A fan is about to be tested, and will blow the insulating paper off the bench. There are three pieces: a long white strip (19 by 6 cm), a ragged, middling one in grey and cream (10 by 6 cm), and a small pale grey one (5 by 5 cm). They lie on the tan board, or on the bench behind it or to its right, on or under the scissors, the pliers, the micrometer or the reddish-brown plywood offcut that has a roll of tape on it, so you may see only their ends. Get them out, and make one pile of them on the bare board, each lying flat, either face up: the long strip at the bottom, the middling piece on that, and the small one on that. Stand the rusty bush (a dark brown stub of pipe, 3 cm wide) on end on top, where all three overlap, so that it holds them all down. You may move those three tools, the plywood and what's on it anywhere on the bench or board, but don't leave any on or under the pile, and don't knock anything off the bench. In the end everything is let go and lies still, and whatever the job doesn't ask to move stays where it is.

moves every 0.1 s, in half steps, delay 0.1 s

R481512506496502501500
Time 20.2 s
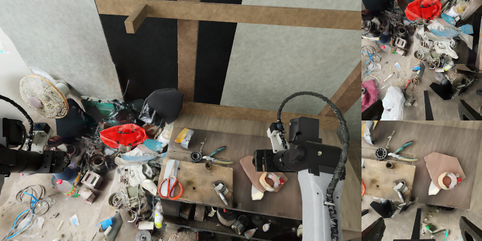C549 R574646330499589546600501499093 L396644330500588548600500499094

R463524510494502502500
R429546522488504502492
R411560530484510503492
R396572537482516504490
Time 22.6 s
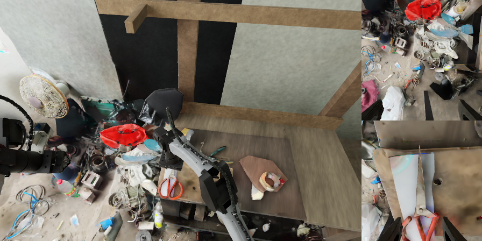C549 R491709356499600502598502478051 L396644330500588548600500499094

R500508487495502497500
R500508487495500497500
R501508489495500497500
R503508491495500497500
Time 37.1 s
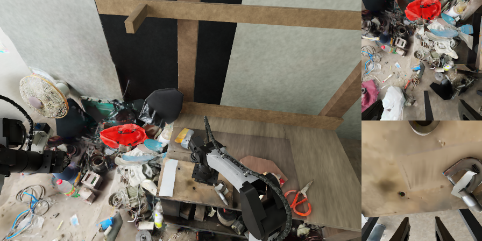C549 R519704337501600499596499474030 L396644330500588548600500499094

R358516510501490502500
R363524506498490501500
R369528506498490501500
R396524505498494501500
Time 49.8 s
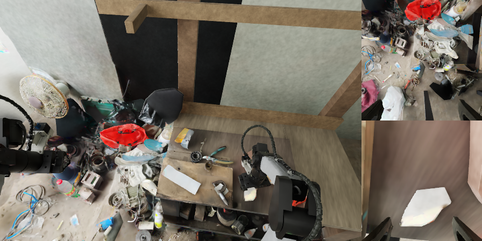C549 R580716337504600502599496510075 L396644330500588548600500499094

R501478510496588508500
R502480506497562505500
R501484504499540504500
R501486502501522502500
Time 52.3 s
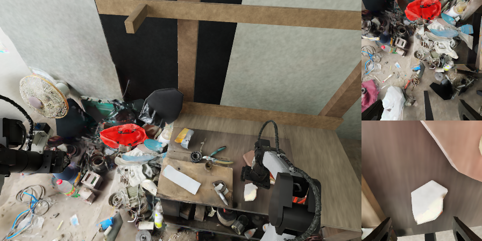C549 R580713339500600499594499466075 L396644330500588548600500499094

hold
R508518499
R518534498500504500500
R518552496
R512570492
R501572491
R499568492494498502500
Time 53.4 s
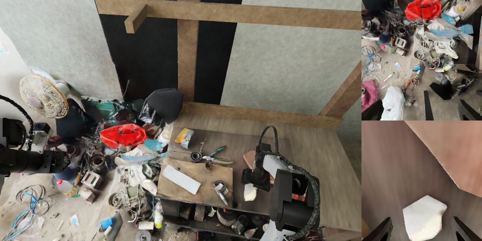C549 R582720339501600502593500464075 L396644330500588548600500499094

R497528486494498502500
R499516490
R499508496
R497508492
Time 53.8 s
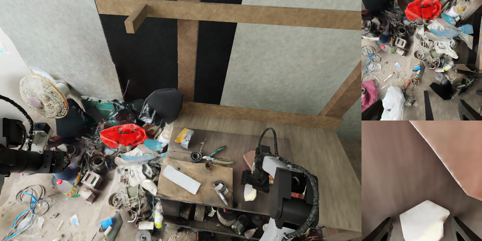C549 R582723339500600500594500465075 L396644330500588548600500499094

R497508492496500501495
R497508492496500501495
R497508492496500501495
R497508492496500501495
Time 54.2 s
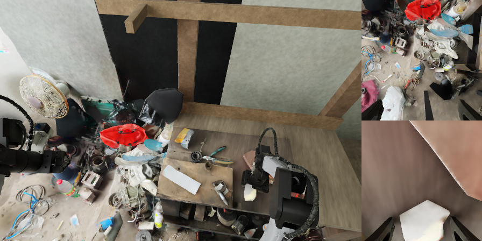C549 R582723339500600500594500465070 L396644330500588548600500499094

R497508492496500501495
R497508492496500501495
R497508492496500499495
R497506492496500499495
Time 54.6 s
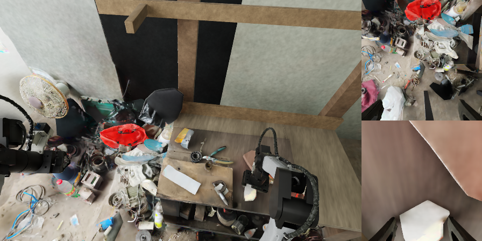C549 R582723339500600500594500465064 L396644330500588548600500499094

R498506494496500501495
R498506494496500501495
R498506494498500501495
R499506496498500501495
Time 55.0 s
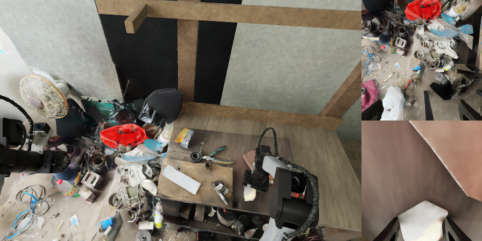C549 R582723339500600500594500465057 L396644330500588548600500499094

R498506494498500501495
R498506494498500501495
R498506494498500501495
R498506494496500501508
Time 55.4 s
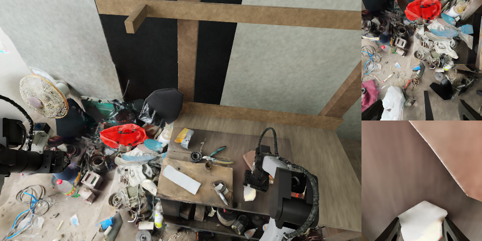C549 R582723339500600500594500465055 L396644330500588548600500499094

R498506494
R498506494
R499506496
R499506496
R499506496
R498506494
R499506496
R499506496
R497488497
R497468497
R497432497
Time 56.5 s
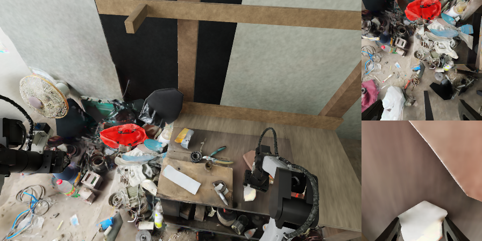C549 R582723338500600500594500465055 L396644330500588548600500499094

R497398499
R496368508
R494350508508498497500
R454360507508480497500
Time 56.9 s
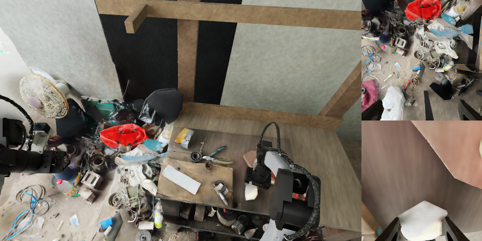C549 R582712339499600497594500465055 L396644330500588548600500499094

R415380503504462499500
R367418505502438499500
R344444508502426499500
R340456514504422501500
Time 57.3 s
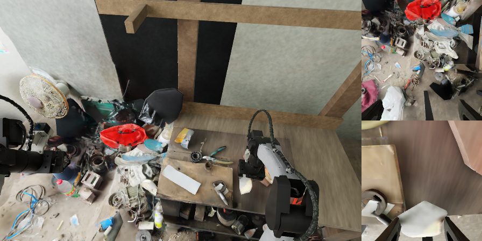C549 R568702341500600497599500485055 L396644330500588548600500499094

R343458521507422502500
R344464527509420501500
R344474525506420500500
R343476521504420501500
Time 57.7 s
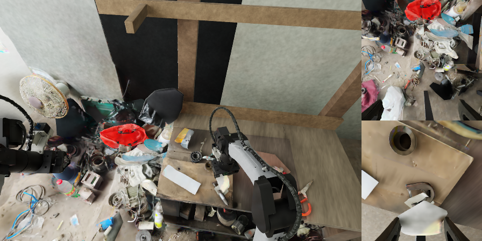C549 R539700344500600498594500533055 L396644330500588548600500499094

R341474524504420501500
R343472523505418503500
R346470518503418501500
R374494513503432501500
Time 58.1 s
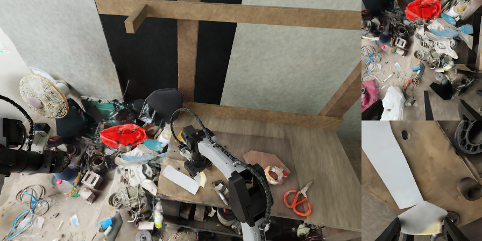C549 R515701348500600499575500566055 L396644330500588548600500499094

R401518506500444500500
R447542499499466498500
R470550504500482500500
R480538511505492503500
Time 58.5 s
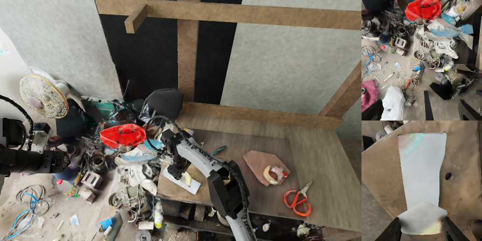C549 R500708349502600497555502583055 L396644330500588548600500499094

R484530514508496504500
R484520516508496504500
R484512514508498504500
R485506511508498504500
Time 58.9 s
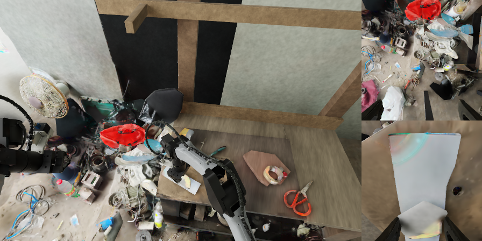C549 R499716349502600496554502584055 L396644330500588548600500499094

R486504509506498504500
R488496508505498503500
R487490506505498503500
R487490506505498503500
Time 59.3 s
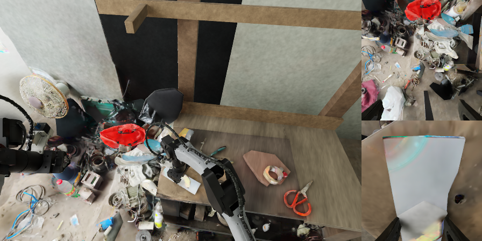C549 R499718350502600497554502584055 L396644330500588548600500499094

R487490506505498503500
R487490506505498503500
R489490506
R489490506
R489490506
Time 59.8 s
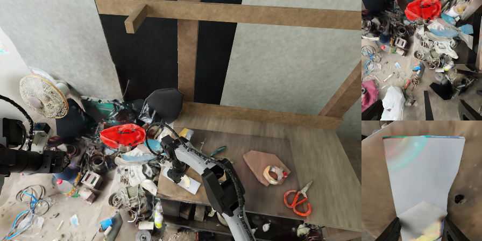C549 R499718350502600497554501584055 L396644330500588548600500499094

R491490505
R495490504
R497492503
R501494502
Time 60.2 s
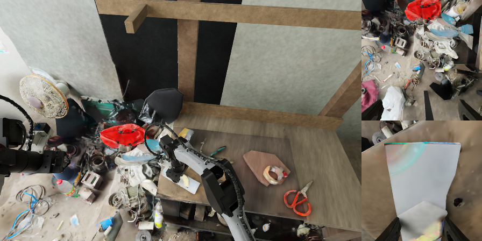C549 R497717351501600499553500585055 L396644330500588548600500499094

R502496499
R502496499
R502496499
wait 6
R502496499500500500515
R500496500500500500515
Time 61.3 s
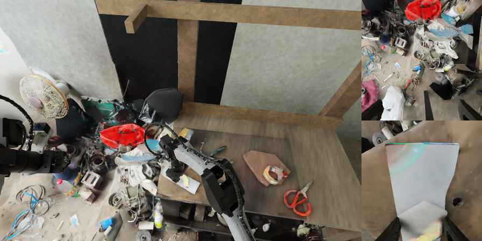C549 R497717351501600499553500585058 L396644330500588548600500499094

R500474500500500500510
R500454500
R515430493500506500500
R532416481500510500500
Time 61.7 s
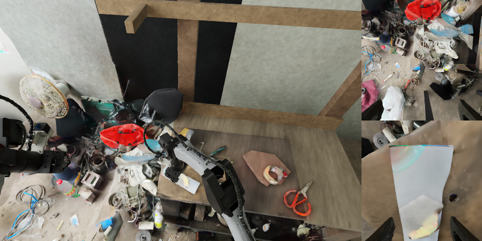C549 R497714351501600499553500585070 L396644330500588548600500499094

R575434458500522500495
R605450443503534501495
R634478434500544500495
R630496446505550503495
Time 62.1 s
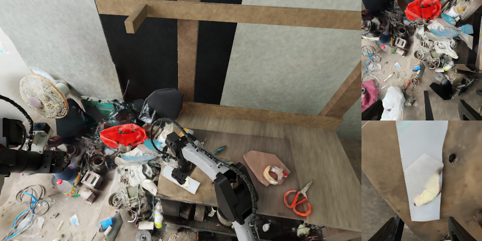C549 R508705343503600496560501580065 L396644330500588548600500499094

R621506453508550504495
R615508453510548505495
R609504459512546504495
R605502461512544504495
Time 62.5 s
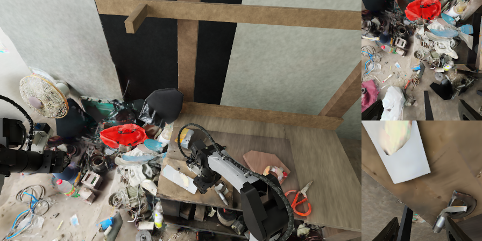C549 R530706332503600494577502563058 L396644330500588548600500499094

R583502470509536503495
R566506476509528503495
R537506490507516502495
R518506496505510503495
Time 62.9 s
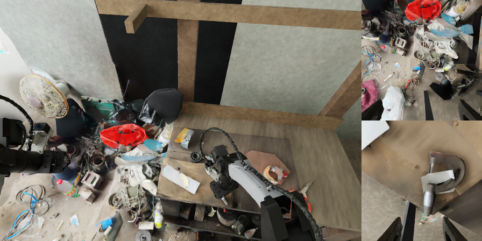C549 R544706326501600497587501549051 L396644330500588548600500499094

R505502503505506503495
R503502503504504501495
R503502501504504501495
R503502501504504501495
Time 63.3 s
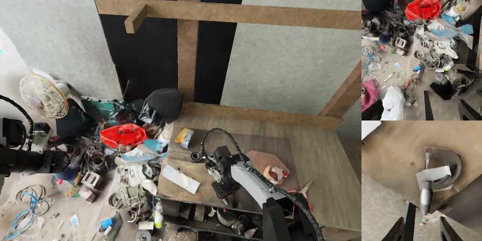C549 R545706326501600497588501548044 L396644330500588548600500499094

hold
hold
hold
hold
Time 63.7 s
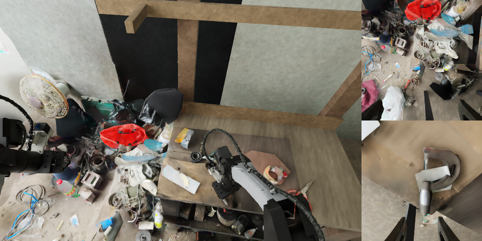C549 R545706326500600499589500546040 L396644330500588548600500499094

hold
hold
R507520502
R510538505
R510552505
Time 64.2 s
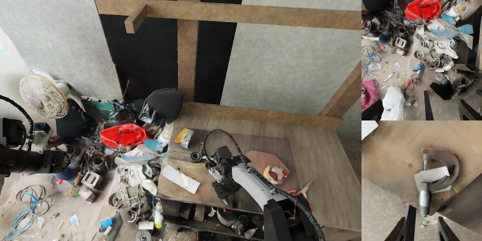C549 R546707326500600500589500545040 L396644330500588548600500499094

R502558506
R498554507
R498548507
R496530508
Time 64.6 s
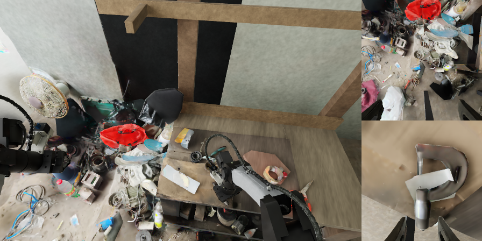C549 R547714325500600500590500544040 L396644330500588548600500499094

R498520507
R497514503
R498514501
R499514498496496499500
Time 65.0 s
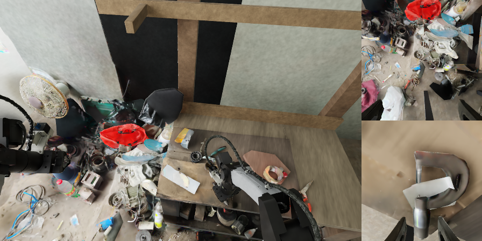C549 R547716327500600502590499544040 L396644330500588548600500499094

R499514496494496500500
R499510496496496499500
R499506498
R500502500500500500460
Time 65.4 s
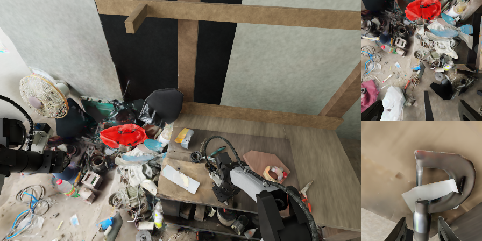C549 R547717326500600500589500546040 L396644330500588548600500499094

R500500500500500500460
R500500500500500500479
R500500500500500500479
R500500500500500500479
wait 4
R500476500
R500452500
R538436500
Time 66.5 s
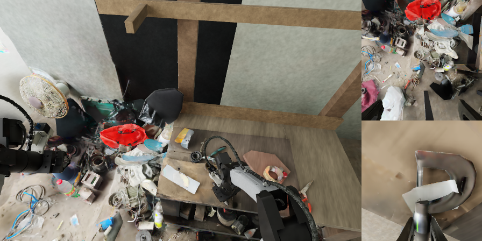C549 R547717326500600499589500546022 L396644330500588548600500499094

R575424504
R620434506
R642452501
R637480498502490499490
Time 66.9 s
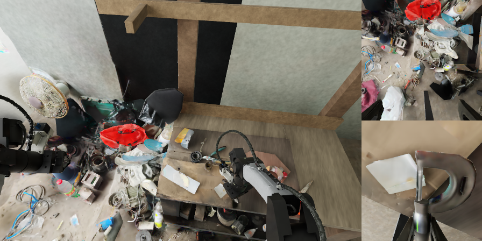C549 R560711326500600498591501541022 L396644330500588548600500499094

R625496500502486499490
R576522506504484499490
R535546511504484499490
R510548516506488498490
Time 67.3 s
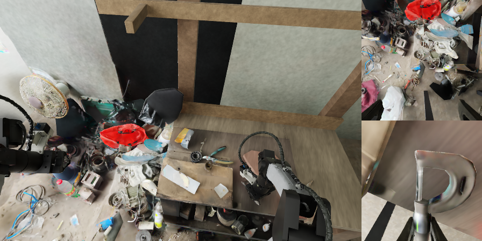C549 R579713324500600496591502541022 L396644330500588548600500499094

R498544513506492500490
R499528517508494499490
R500518519510496499490
R499508515508498499490
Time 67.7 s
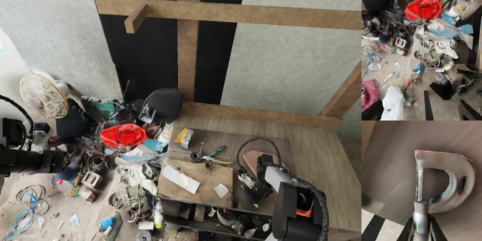C549 R580720324500600496590502544022 L396644330500588548600500499094

R497502511
R496498508
R496498506
R496498506
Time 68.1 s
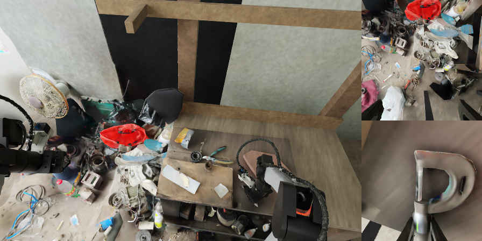C549 R580721325501600498590500545021 L396644330500588548600500499094

R495498504
R497498503
R497498503
R496498501
R496498501
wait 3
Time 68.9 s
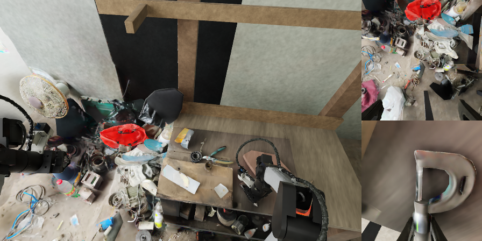C549 R580721326500600499589500545021 L396644330500588548600500499094

hold
R501498502500500500515
R501498502500500500515
R500498500500500500514
hold
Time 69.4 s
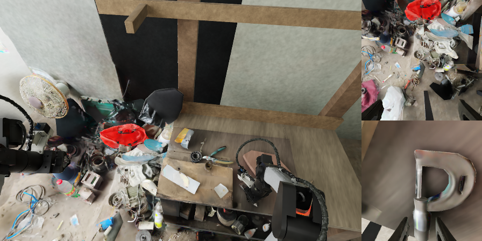C549 R580721326500600499589500545035 L396644330500588548600500499094

hold
hold
R500476500
R500456500
R489430504500514500500
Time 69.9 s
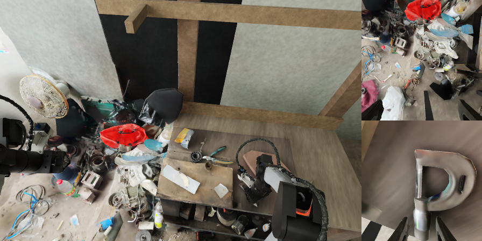C549 R580721326500600499589501545036 L396644330500588548600500499094

R477416506500528500500
R454440503498552501507
R440468497494570502507
R433494495491584503508
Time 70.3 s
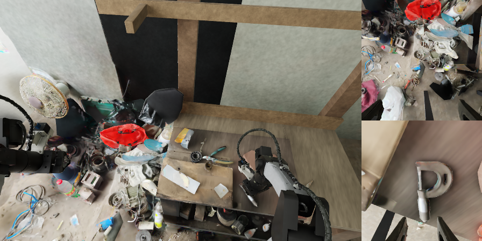C549 R576710330501600502594498534040 L396644330500588548600500499094

R435502501492592503505
R438502510496598501507
R439506512496600501505
R439510514496602499507
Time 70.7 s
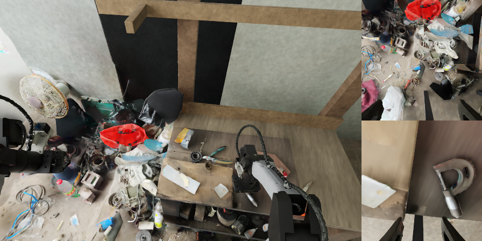C549 R562709330500600501600500491051 L396644330500588548600500499094

R439512514496602499505
R440512516496602499507
R442510517497602499505
R451510518497592497506
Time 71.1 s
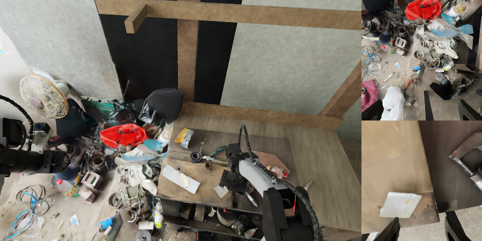C549 R552710332499600500589501454058 L396644330500588548600500499094

R460510518499582496500
R479508513499558496500
R494508508499536496500
R504506507499520496500
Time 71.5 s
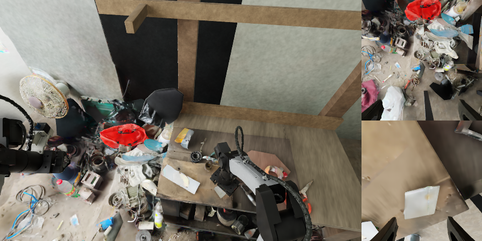C549 R545711333499600499568500427063 L396644330500588548600500499094

R506506506499512496500
R506506506499508496500
R506506506499504496500
R506506504
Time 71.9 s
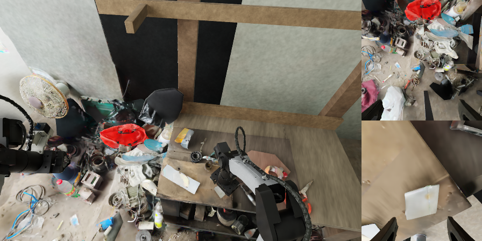C549 R545711334499600499563500423063 L396644330500588548600500499094

R508504504
R507500502
R507500502
R504500501
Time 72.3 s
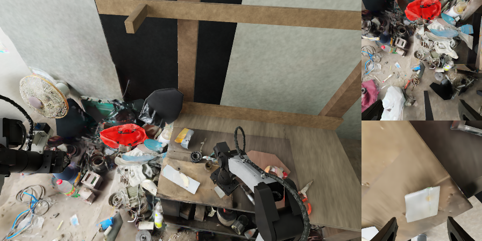C549 R545712334499600498563499422063 L396644330500588548600500499094

hold
hold
hold
hold
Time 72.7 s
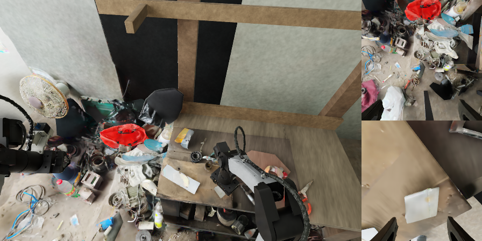C549 R546712334500600499563499422063 L396644330500588548600500499094

R502514499
R502528499
R502540499
R502550493
R502544493
R501534496
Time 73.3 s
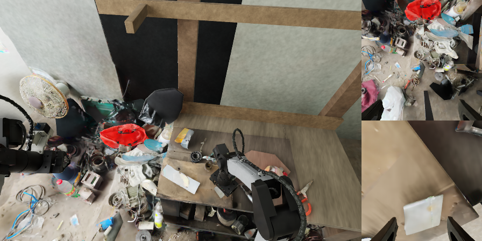C549 R546717334500600498563499422063 L396644330500588548600500499094

R501522497
R501514496
R502512493
R503510491
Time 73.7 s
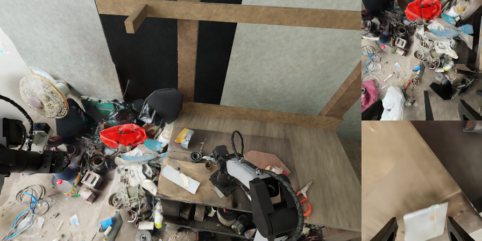C549 R545718335500600500563500422063 L396644330500588548600500499094

R503510489
R504510488
R503510489
R503508491
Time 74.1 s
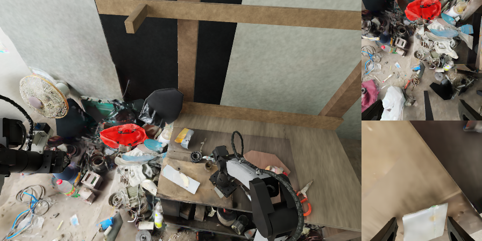C549 R545719335500600500563500422063 L396644330500588548600500499094

R501508491497500499495
R501508491497500499495
R503508491497500499495
R501508491497500499495
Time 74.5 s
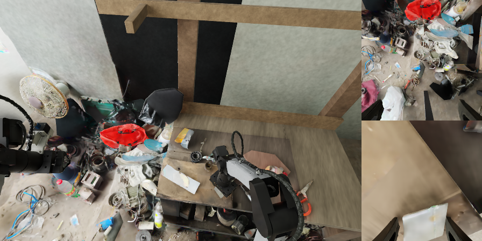C549 R545719335500600500563500423058 L396644330500588548600500499094

R501508491497500499495
R501508491497500499495
R501508491497500499495
R501508491497500499495
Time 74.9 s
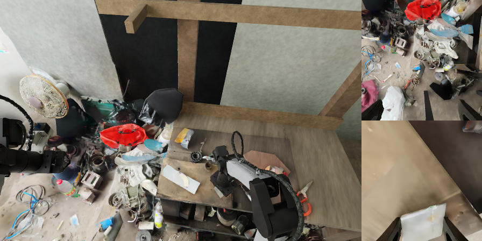C549 R546719335500600500563500423052 L396644330500588548600500499094

R501508491497500499495
R501508491498500501495
R501508491498500501495
R501508491496500501495
